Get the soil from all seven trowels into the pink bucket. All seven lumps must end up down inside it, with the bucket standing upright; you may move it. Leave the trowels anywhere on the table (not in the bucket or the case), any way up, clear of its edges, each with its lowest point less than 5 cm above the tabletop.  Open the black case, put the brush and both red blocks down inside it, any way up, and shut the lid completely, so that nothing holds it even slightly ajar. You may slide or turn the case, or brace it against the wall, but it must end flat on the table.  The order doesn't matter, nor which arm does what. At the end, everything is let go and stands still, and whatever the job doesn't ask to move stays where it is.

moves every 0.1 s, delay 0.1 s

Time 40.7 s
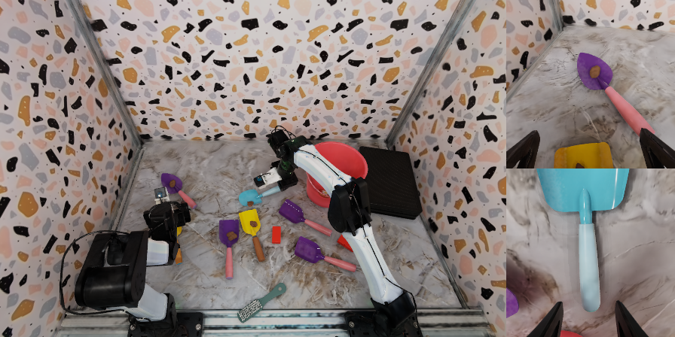C550 R528707404488598515462482591050 L428699377473543586596502529093

hold
hold
hold
hold
hold
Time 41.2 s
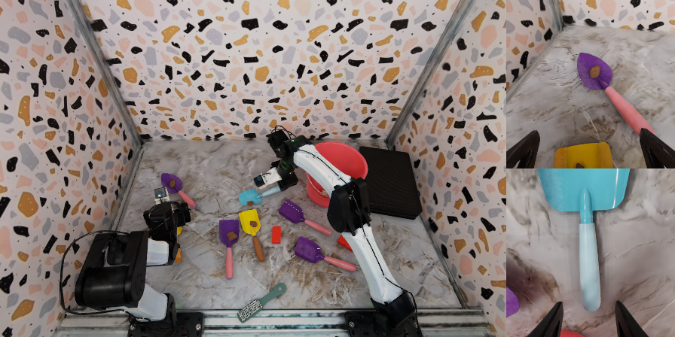C550 R528707404488598515462482591050 L428699377473543586596502529093

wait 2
R495507505502499501500
R491515509504498502500
R490524509503498502500
R492532505501497501500
R495531502
R496527498499498499500
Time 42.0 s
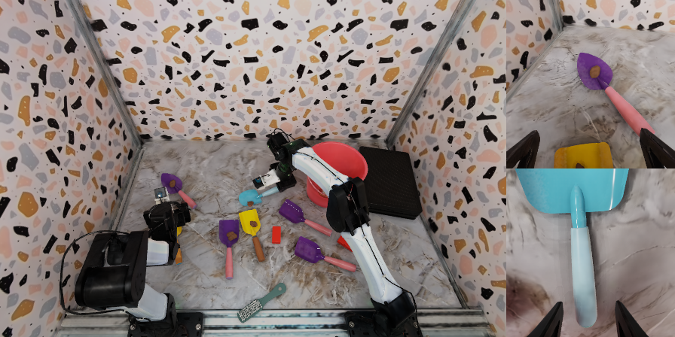C550 R527713405488598516462481590050 L428699377473543586596502529093

R496517498
R496511499499498500500
R496508498499498500482
R496507498499498500482
R496503498500498500484
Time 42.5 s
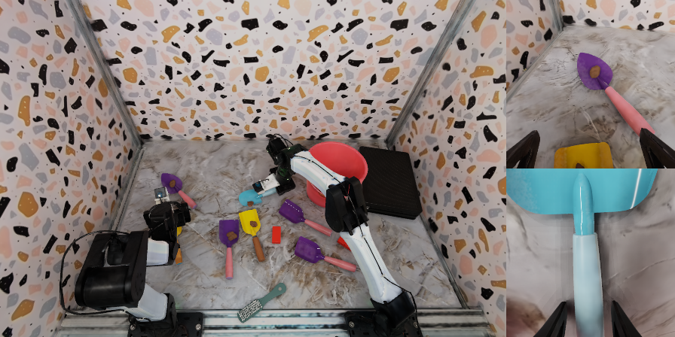C550 R527718405488598514462482591038 L428699377473543586596502529093

R496501499501498501493
R496501499501498501493
R496501499
R496501498
R497501497
